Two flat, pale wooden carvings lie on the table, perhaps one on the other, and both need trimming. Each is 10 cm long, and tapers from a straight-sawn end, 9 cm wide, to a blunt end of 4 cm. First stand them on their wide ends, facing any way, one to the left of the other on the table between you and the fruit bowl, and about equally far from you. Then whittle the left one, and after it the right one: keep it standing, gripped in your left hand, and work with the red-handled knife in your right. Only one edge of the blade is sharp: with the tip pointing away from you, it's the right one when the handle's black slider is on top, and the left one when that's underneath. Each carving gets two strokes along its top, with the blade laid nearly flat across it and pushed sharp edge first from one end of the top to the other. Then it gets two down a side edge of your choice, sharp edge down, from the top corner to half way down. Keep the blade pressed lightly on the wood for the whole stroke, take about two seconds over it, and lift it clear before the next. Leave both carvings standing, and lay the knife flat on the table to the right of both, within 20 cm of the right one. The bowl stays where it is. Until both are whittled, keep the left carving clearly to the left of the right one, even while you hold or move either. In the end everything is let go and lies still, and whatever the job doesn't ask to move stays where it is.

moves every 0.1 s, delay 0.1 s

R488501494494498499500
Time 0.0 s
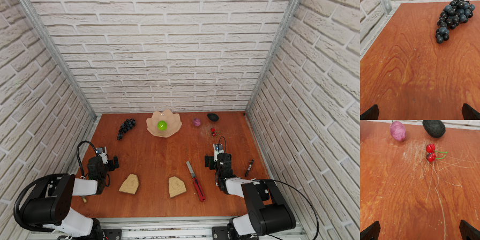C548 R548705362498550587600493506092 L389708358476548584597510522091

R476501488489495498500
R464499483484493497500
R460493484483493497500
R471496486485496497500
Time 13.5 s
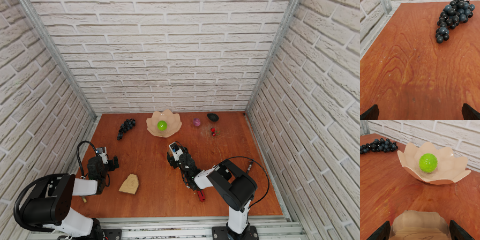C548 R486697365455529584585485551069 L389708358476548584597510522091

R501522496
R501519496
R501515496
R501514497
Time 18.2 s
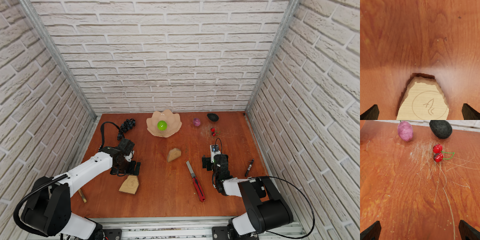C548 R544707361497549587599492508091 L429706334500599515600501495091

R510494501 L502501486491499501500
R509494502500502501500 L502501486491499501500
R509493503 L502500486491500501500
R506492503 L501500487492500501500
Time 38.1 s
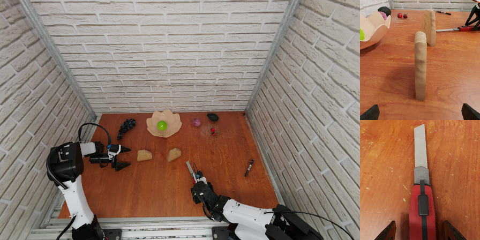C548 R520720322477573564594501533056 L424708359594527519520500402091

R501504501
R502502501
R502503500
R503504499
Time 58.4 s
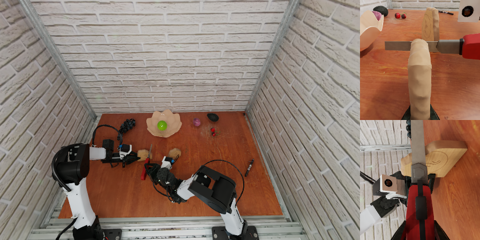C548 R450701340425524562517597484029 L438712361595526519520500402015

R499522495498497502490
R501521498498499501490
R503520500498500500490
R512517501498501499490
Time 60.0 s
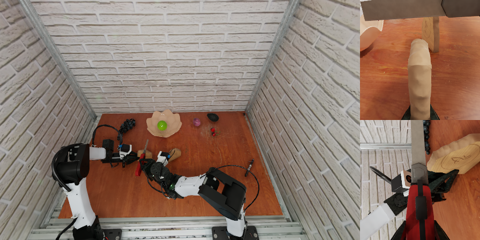C548 R446690340426528562522596483029 L438712361595526519520500402015

R501533495495499494490
R504532497496499496490
R506531497497499497490
R506530497497499499490
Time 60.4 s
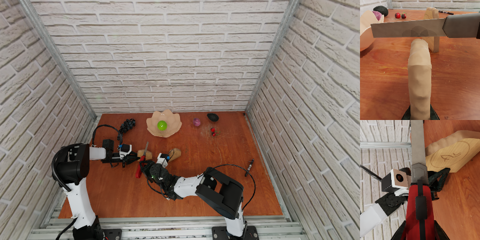C548 R446694339427530561525595482029 L438712361595526519520500402015

R507527499
R506527499497499500490
R507527498497499500490
R506527498497499500490
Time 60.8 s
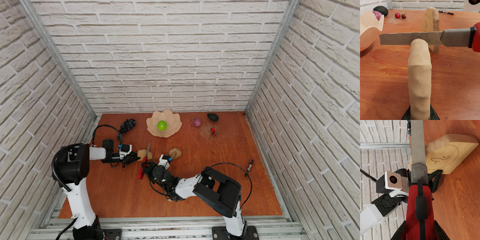C548 R448697340426529561522596482029 L438712361595526519520500402015

R506527497497499501490
R505525497498499501490
R505524497498499502490
R503522497498498502490
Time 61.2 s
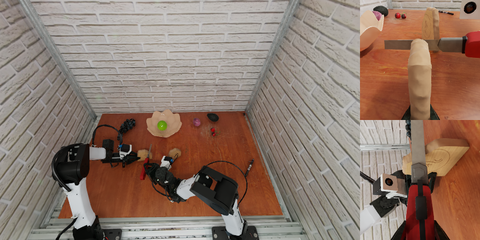C548 R450700340426526562520597483029 L438712361595526519520500402015

R501521496498498502490
R500521496498498502490
R499522495498497502490
R501521498498499501490
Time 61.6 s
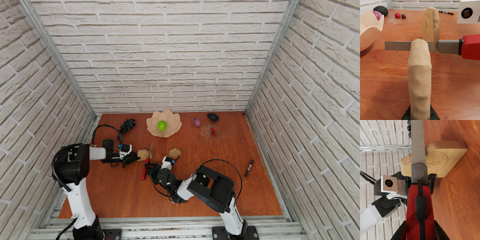C548 R450701341425522562515598485029 L438712361595526519520500402015

R503520500499500501490
R512517501498501499490
R519514503
R519512504498501498490
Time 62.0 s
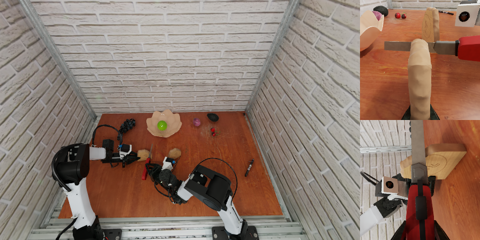C548 R453703341425521563514598484029 L438712361595526519520500402015

R514491503499501498490
R508469501500499498490
R504470499
R503484499500499497490
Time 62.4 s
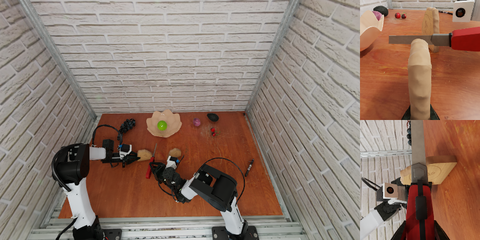C548 R456695343426519564512598485029 L438712361595526519520500402015

R502510498498499494490
R501523498496499492490
R501519498497499494490
R500516498498499495490
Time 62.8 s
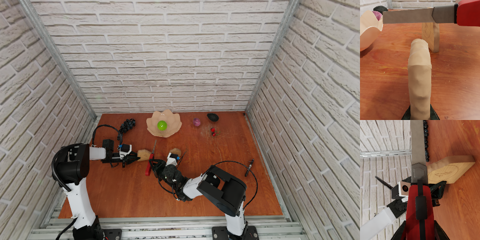C548 R457694343426520564514598485029 L438712361595526519520500402015

R500514499498499496490
R500512499499499496490
R500509500
R500503500
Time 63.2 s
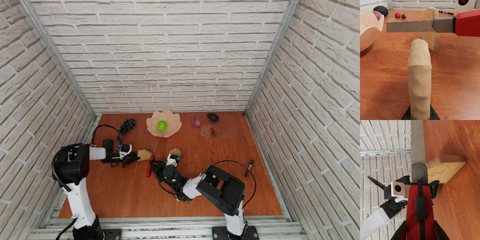C548 R457697342426524563518597483029 L438712361595526519520500402015

hold
R500498501
R500498501
R500498501
R500498501
R500498501
R500498501
R500498500
R499498500
R499498500
R507494499502498496490 L500500500500500500536
R515490498504496490490 L500501501500500500536
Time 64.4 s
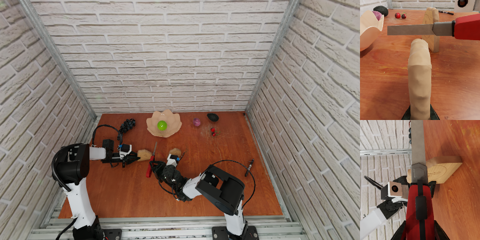C548 R457698343426525563519597484029 L438712361595526519520500402022

R525486497506493484490 L500501501500500500527
R530481494508490480490
R531484492508488477490 L491495499
R530494490506487473490 L482489498
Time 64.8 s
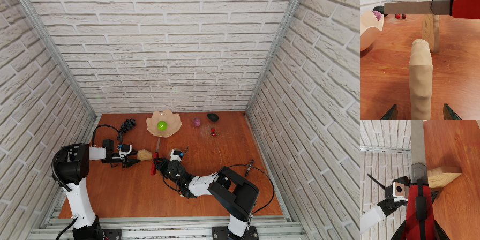C548 R465690344427529561532594494029 L438711361595526519520501402050

R529504488505486471490 L474483491500498501500
R527508487504485470490 L469480483499496501500
R525506489504485471490 L479480468498493502500
R523500490505485473490 L492477458500491503500
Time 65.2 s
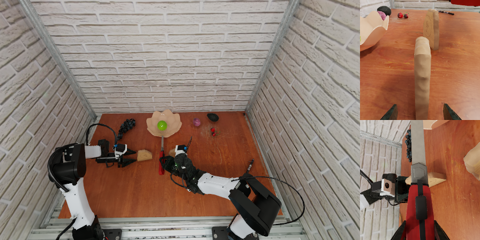C548 R474690343430545555556582504029 L430708358594527522523499403050

R516497492504488481490 L500480467502493503500
R515497491503489482490 L510485480504494504500
R516497492503489483490 L518492488504494504500
R517494493503490483490 L524496482502494504500
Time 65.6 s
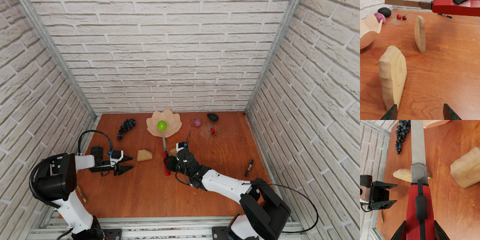C548 R479690342434556550570570515029 L434704344592529527529497404050

R518490494504490484490 L529494489503494503500
R518490493504490484490 L531492501505493503500
R519491492503490484490 L533493505505492502500
R521493492503490483490 L536493512506490501500
